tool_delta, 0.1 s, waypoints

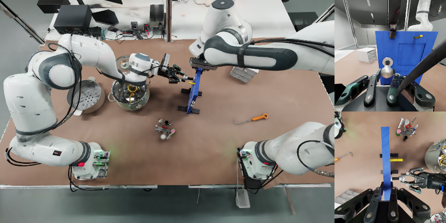R 175 635 478, 0 100 0, -98 0 19, 21. L 103 749 510, 94 26 -21, -22 -2 -98, 38. Camera 935, -1 94 35, 100 1 0

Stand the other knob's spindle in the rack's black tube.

R500500500500500500479 L493503468503499501462
